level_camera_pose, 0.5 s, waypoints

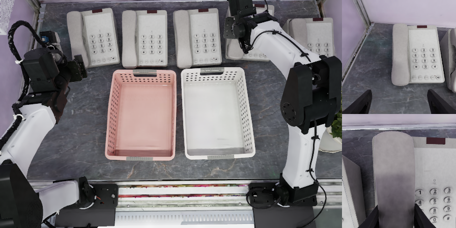R 229 719 543, 18 78 60, 98 -12 -14, 44. L -330 650 384, -14 55 82, 99 3 15, 77. Camera 796, -1 95 30, 100 1 0
R557680386518578560598488486044 L418663346486555582599503515077

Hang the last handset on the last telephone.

R557682386517578560598489486000 L417663346486555582599503515078
